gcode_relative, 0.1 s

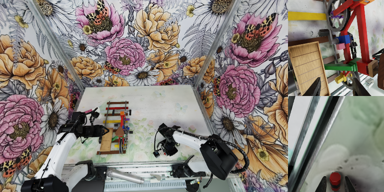R 106 -180 17, -23 11 -97, 87 47 -15, 27. L 213 219 157, 29 -60 -74, -20 -80 57, 47. Camera -98 -26 885, 63 -1 -77, -3 -100 0

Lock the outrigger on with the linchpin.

T1 G91 G1 X0.0 Y0.0 Z0.0 A0.0 B0.0 C0.0 S26.6
T2 G91 G1 X0.0 Y0.0 Z0.0 A0.0 B0.0 C0.0 S47.4
